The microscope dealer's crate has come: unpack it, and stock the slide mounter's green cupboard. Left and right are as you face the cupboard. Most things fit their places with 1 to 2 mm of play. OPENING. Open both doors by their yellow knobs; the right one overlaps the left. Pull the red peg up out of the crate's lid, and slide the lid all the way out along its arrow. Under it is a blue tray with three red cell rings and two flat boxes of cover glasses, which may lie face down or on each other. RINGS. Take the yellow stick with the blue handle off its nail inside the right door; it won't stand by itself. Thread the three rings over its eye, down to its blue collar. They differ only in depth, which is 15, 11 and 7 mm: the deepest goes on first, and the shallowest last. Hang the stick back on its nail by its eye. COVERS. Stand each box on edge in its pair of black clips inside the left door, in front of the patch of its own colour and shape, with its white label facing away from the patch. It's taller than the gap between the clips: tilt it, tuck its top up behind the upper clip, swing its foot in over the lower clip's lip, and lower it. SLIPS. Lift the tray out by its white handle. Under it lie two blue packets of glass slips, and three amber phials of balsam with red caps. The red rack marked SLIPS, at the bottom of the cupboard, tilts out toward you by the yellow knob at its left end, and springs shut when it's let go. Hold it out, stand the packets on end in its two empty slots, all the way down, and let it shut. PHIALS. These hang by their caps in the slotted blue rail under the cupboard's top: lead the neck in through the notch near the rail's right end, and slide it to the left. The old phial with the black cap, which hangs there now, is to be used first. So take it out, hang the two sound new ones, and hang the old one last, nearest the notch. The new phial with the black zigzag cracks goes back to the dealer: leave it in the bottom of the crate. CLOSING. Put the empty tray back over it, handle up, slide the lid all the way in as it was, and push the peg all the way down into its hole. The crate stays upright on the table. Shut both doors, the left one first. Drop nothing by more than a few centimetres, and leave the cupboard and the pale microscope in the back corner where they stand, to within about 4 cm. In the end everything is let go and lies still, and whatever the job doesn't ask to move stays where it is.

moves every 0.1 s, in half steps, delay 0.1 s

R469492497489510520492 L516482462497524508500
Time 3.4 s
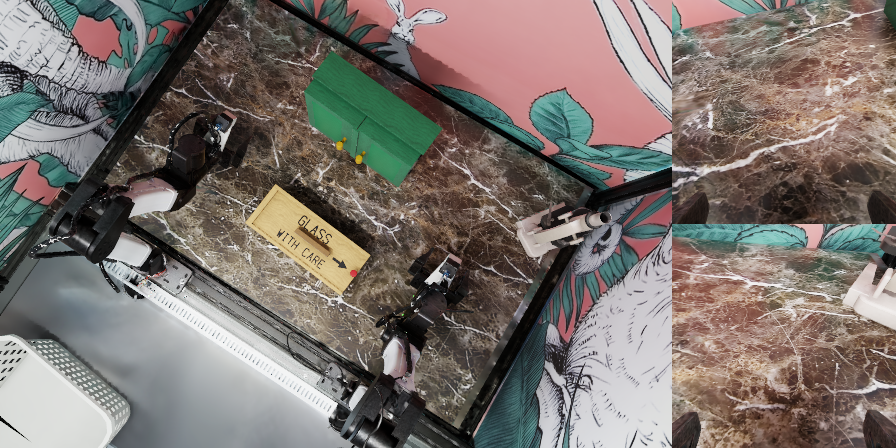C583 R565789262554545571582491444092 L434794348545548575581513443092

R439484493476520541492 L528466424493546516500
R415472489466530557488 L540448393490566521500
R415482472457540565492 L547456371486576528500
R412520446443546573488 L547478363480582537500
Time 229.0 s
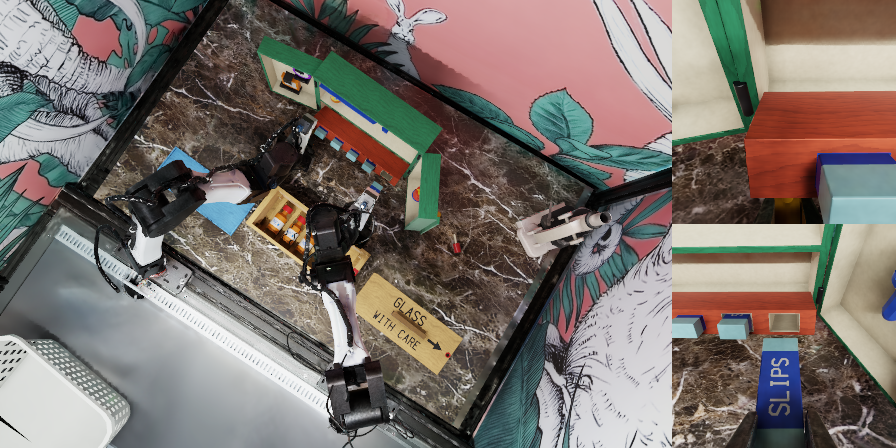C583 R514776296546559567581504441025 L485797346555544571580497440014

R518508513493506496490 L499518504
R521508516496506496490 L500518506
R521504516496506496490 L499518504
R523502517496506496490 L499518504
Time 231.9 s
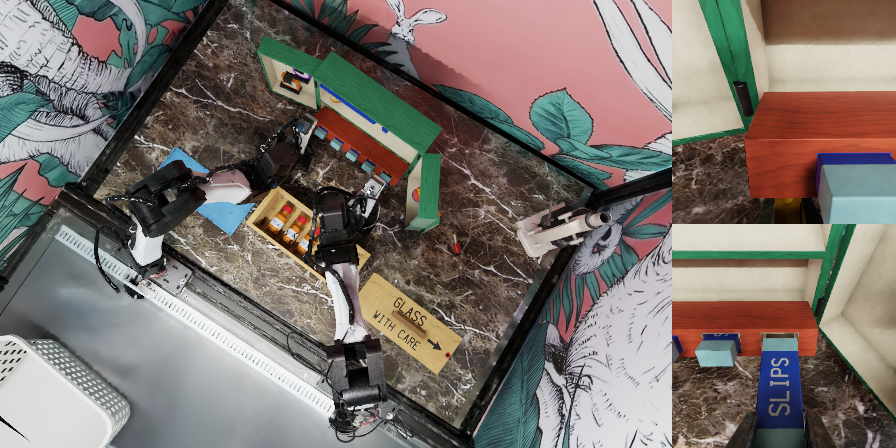C583 R519780302549560563579500438025 L485797346555544571580497440014

R503506508 L499518504
R503504508 L499518504
R499506507 L500518506
R494508506 L500518506
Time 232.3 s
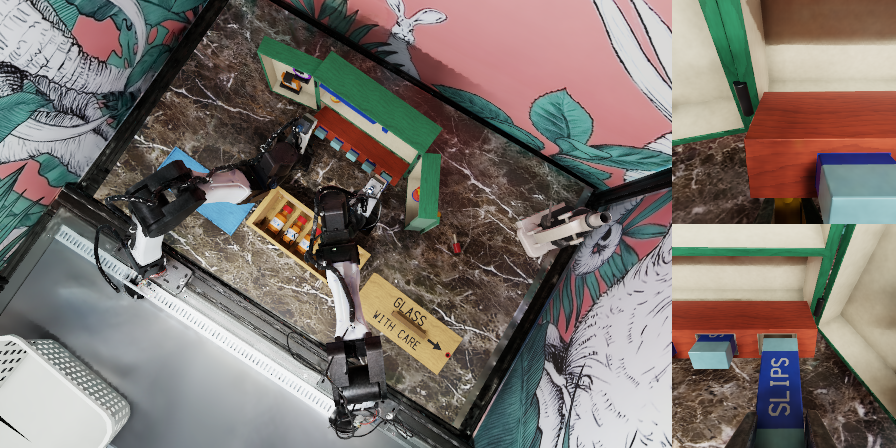C583 R519781302550560562579499438025 L485797346555544571580497440014

R494510503 L500518506
R494514500 L499518504
R494514497 L499518504
R494514497 L499520504
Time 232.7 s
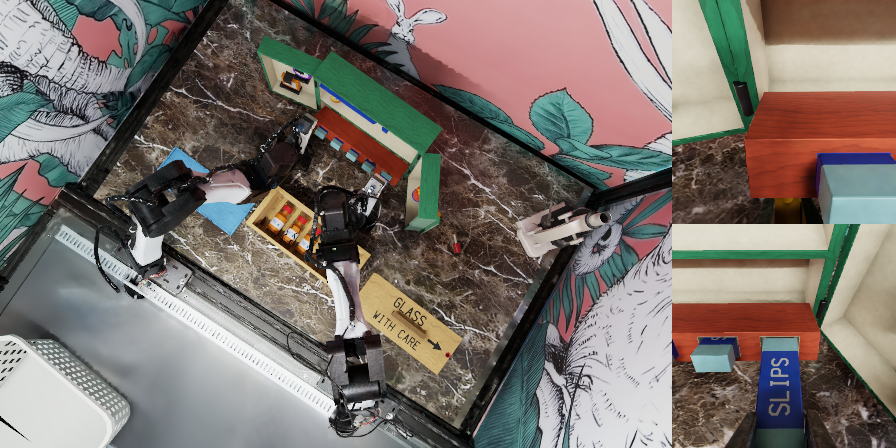C583 R519781303550560563579500438025 L485797346555544571580497440014

R496514496 L499518504
R499512496 L499518504
R499512496 L499518504
R497512494 L499518504
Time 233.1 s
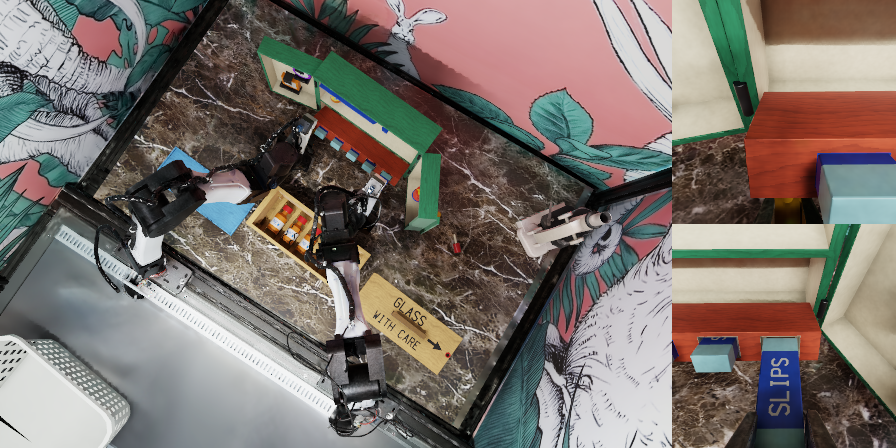C583 R519781303550560563579500438025 L485797346555544571580497440014

R496510496 L499518504
R497506497 L499518504
R497506497 L499518504
R497506497 L499518504
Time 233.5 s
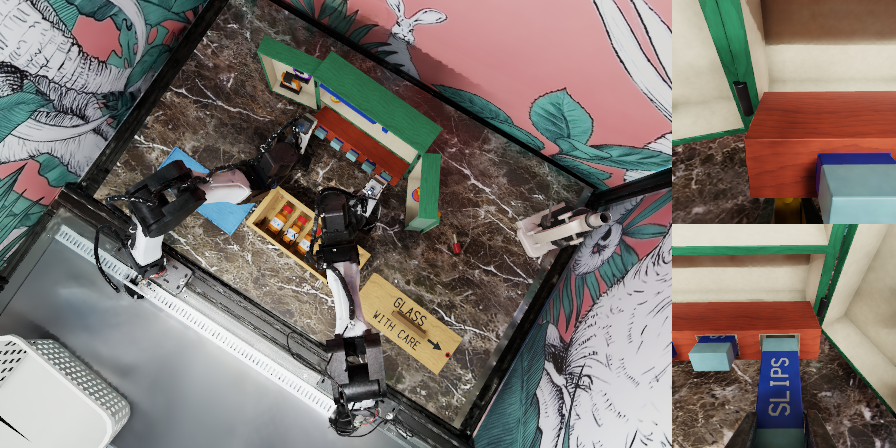C583 R519782303550559564579501438025 L485797346555544571580497440014

R497506497 L499518504
R497506497 L499518504
R499506496 L499518504
R499506496 L499518504
R499506496 L499518504
R499504496 L499518504
R499506496 L499518504
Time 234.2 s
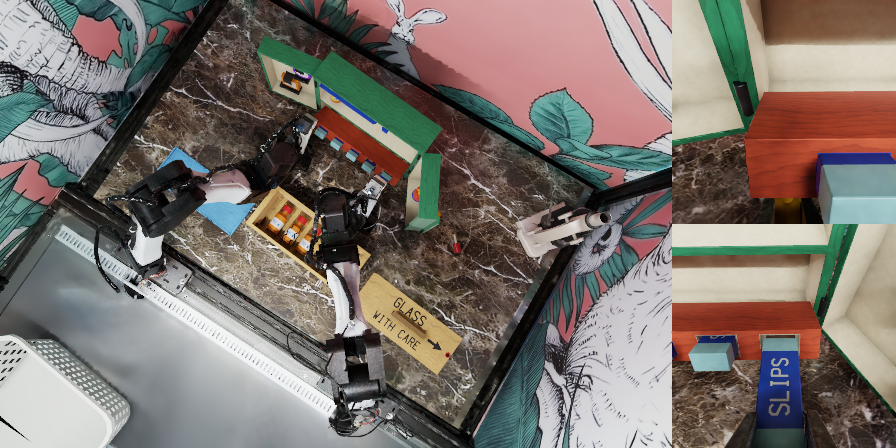C583 R519782303550559564579501438025 L485797346555544571580497440014

R503506500494500503490 L499518504
R508506506490500504490 L499518504
R511504508486500508490 L499518504
R511502511483498511490 L500518506
R511502511482500513490 L499518504
R510502510482500513490 L499518504
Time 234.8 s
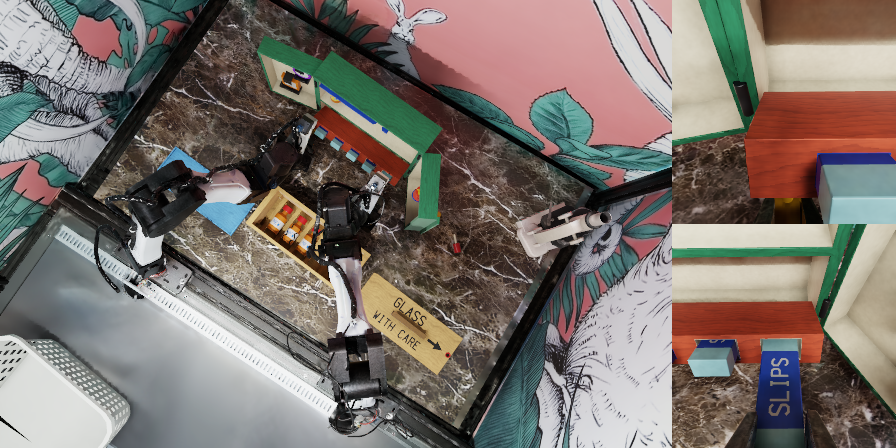C583 R520781304547563561579501438025 L485797346555544571580497440014

R513504513479500513490 L499518504
R516504516480498514490 L499518504
R518508521482498513490 L499518504
R520512523484500513490 L499518504
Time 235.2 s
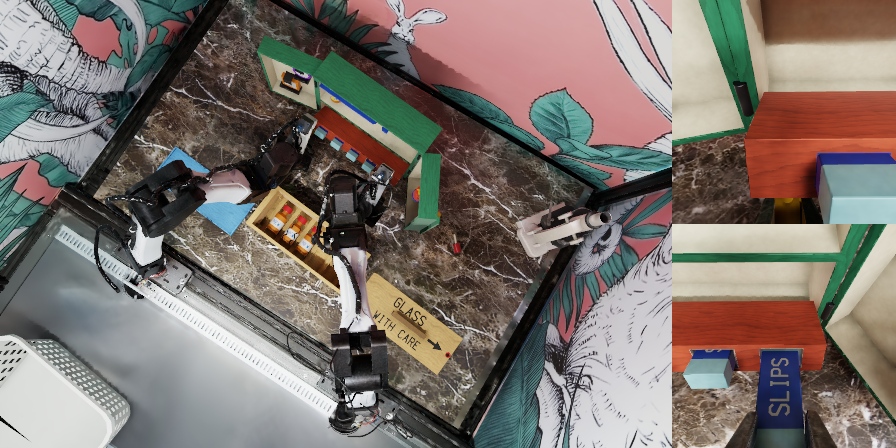C583 R522781307542572555579500439025 L485797346555544571580497440014

R518512521489500508490 L499518504
R516512518492500506490 L499518504
R514512517493500504490 L499518504
R514512517493498504490 L500518506
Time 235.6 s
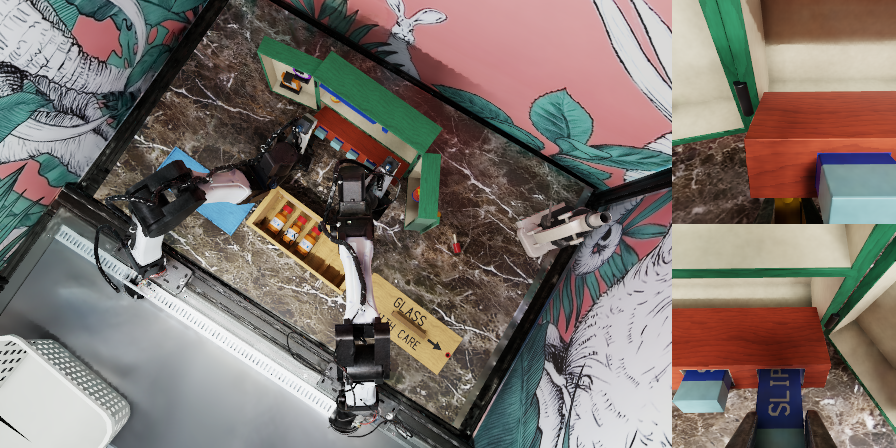C583 R524782310540576551579500438025 L485797346555544571580497440014

R514512517493498504490 L499518504
R514510514494498503490 L499518504
R513510513494498503490 L499518504
R508506508 L499518504
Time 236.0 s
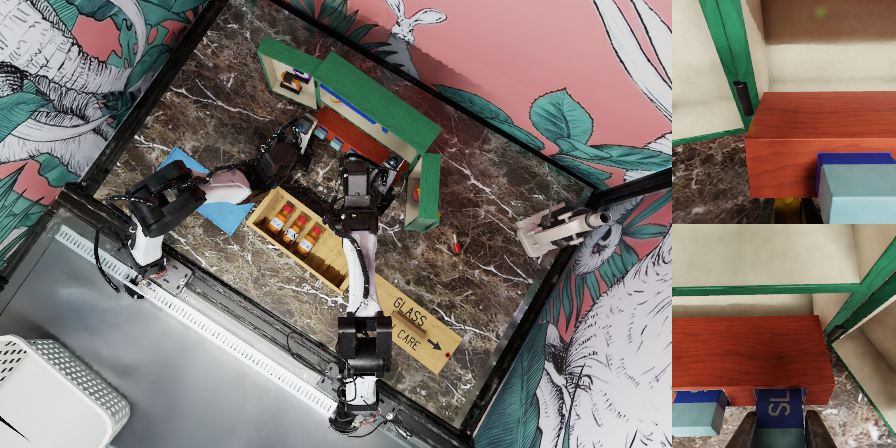C583 R526783312539577550578501438025 L485797346555544571580497440014

R507506507 L499518504
R504504504 L499518504
R506504503 L500518506
R504504504 L499518504
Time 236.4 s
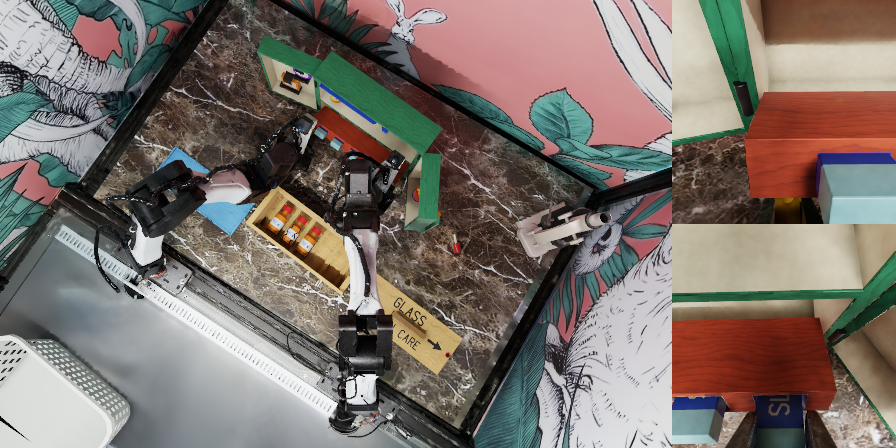C583 R526784312539578550578501438025 L485797346555544571580497440014

R504504504 L499518504
R504504504 L500518506
L499518504
L499518504
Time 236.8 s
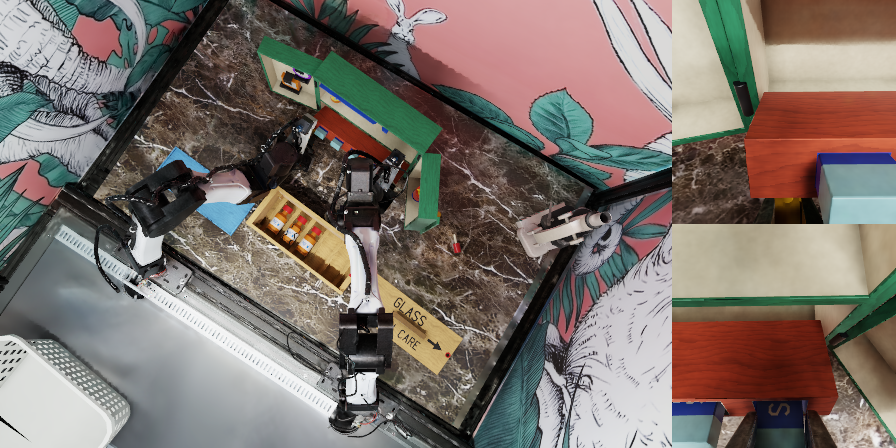C583 R527784313538578549579501438025 L485797346555544571580497440014

L499518504
L499518504
L500518506
L499518504
R501500499500500500514 L499518504
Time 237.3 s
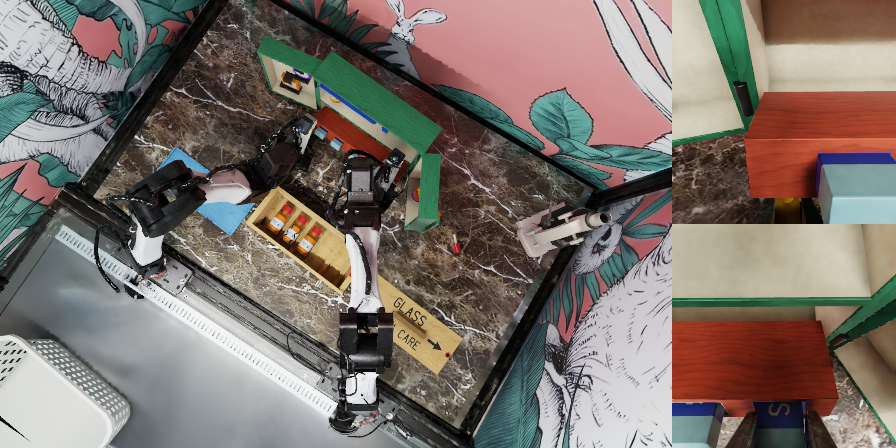C583 R527784313538578549579500439025 L485797346555544571580497440014

R501500499500500500513 L499520504
R489484486500500500509 L499520504
R477460477 L499520504
R469444466507500499500 L499512504
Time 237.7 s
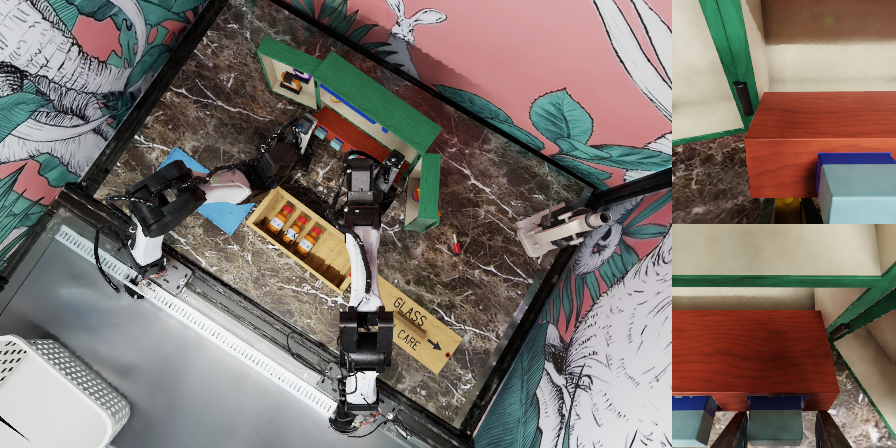C583 R526786311537581546579498439037 L485797346555544571580497440014

R466428463510500499500 L497504506
R473422473513502499500 L497504506
R487432490514504497500 L497496506
R499452496511506497500 L499488507
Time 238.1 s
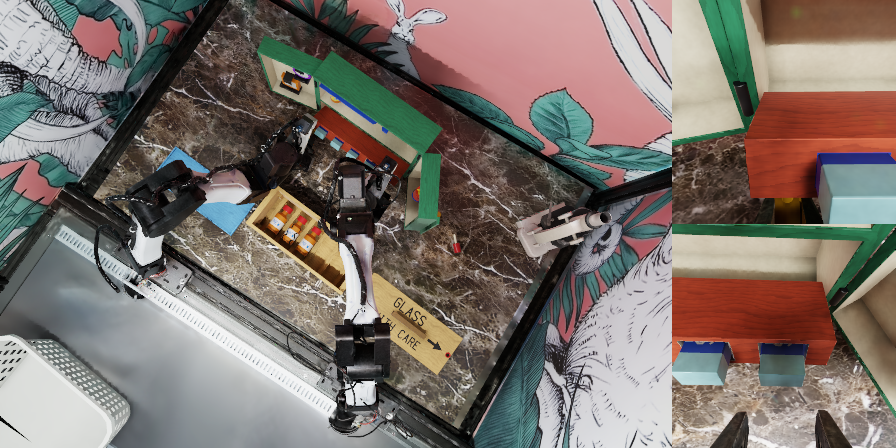C583 R521782306535582546581498441037 L485797346555544571580497440014

R503462497511506497500 L499480507
R504460501513506496500 L500472508
R503460503513506496500 L501466510
R503460503513504496500 L503462511
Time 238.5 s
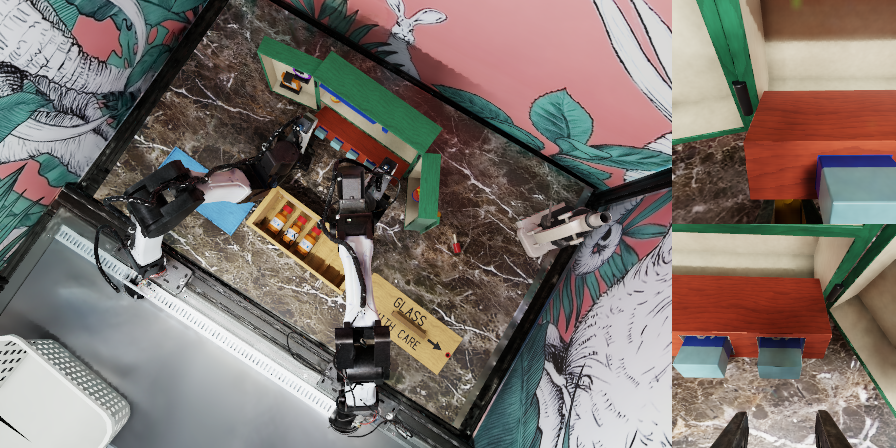C583 R522782306536582545580498440037 L485797346554546570580497440014

R501462504513504496500 L503458511
R500470503511502497500 L506452514
R500484506507502499500 L507448516507502496490
R501498504 L508444517507502496490
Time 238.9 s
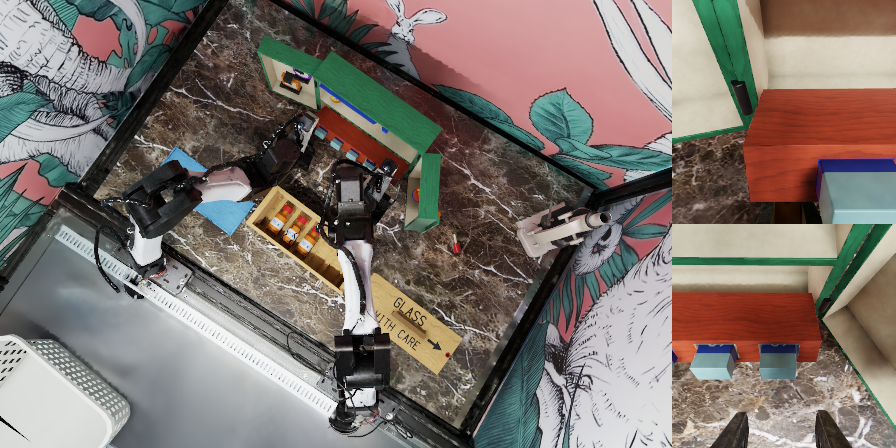C583 R522777306538579548579499439037 L485797346553549569580497440014

R500504503 L508444517508502494490
R500504503 L507444518508500494490
R500504503 L507444518510500493490
R499506501 L507446518510500493490
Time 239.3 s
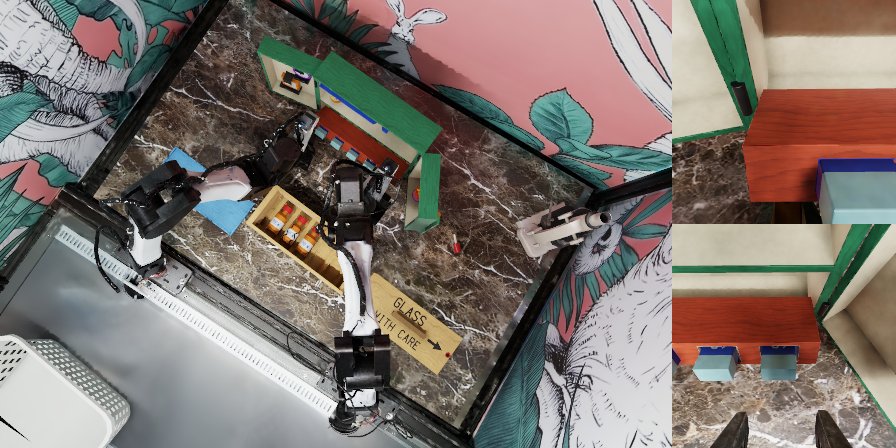C583 R522776306538579549579500439037 L485796346553551568580497440014

R499506501 L508446517510502493490
R499506501 L508446517510502493490
R499506501 L510450516510502493490
R499506501 L510460513510502493490
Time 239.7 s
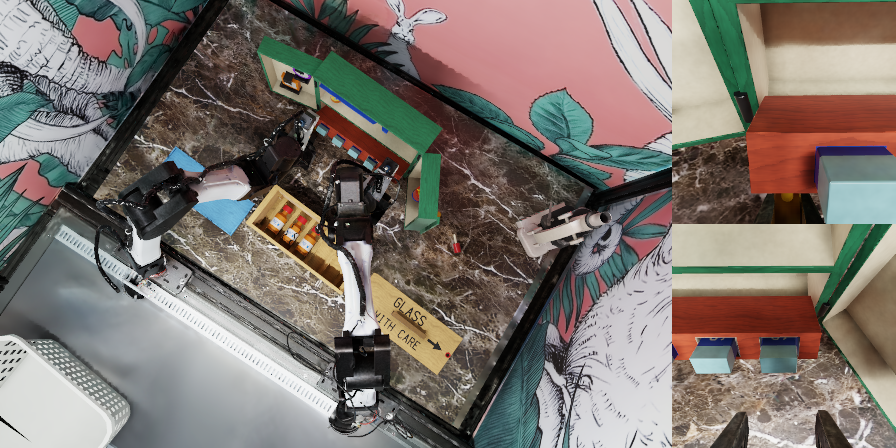C583 R522776306538579549579500439037 L486794346553550569580497440014

R499504501 L507474510507500496490
R499504501 L504488504
R500504500 L500498500
R500504500
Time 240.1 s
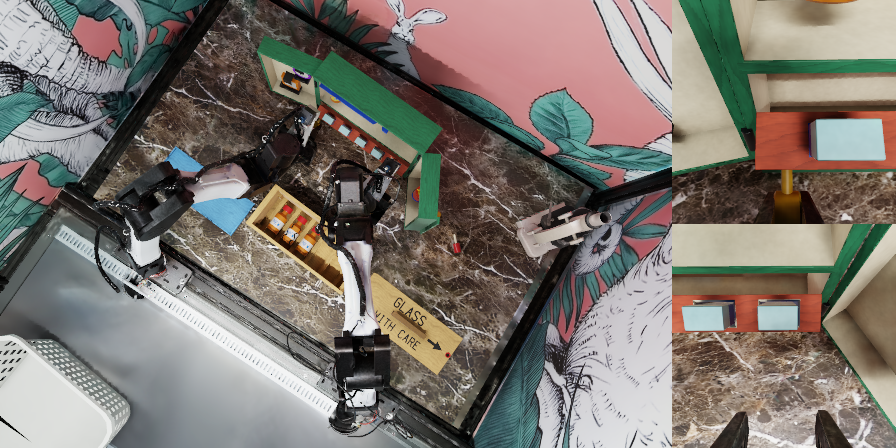C583 R522776306538579549579500439037 L487789348555546570580497440014

R500504500
R499504501
L499502499
L497504500
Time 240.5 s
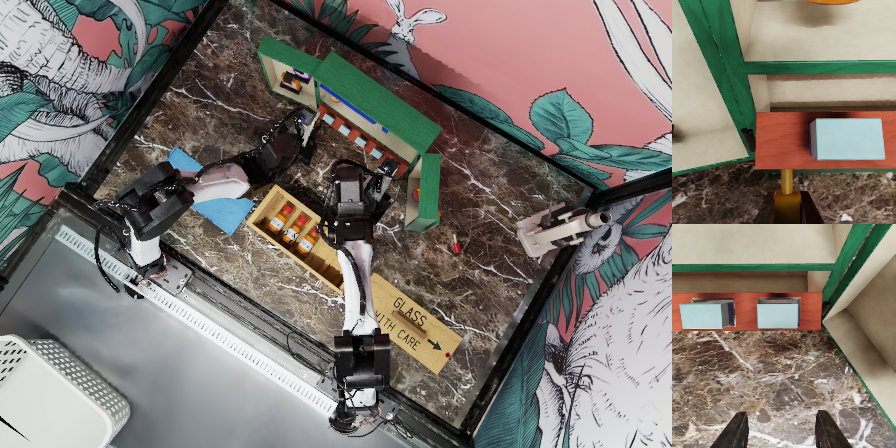C583 R522777306538579548579500439037 L487789348555546570580497440014

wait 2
L499504499
hold
R504472479 L503496503
R509446458 L504488507
R510420436 L510484513
R513400422 L513480516
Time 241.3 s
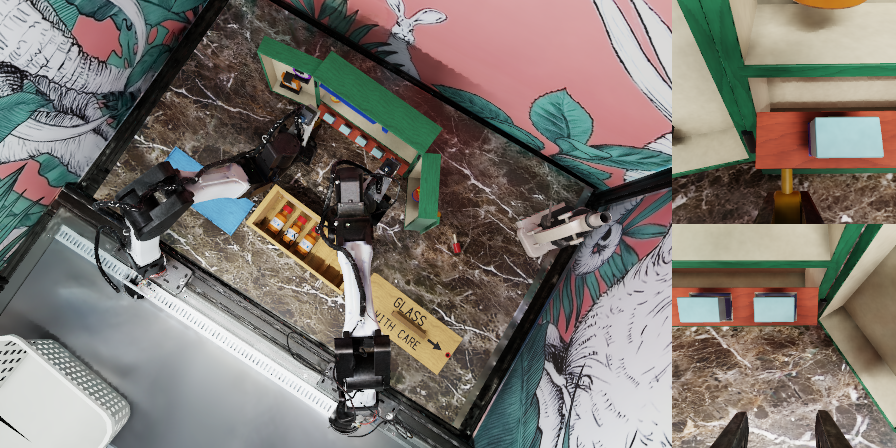C583 R522775304538579548579499439037 L487789348555545570580497440014

R510402417 L516480518499502501516
R511416412 L516482518500502500517
R510458431492500500500 L496470493501500499513
R509486452489500500500 L475462466
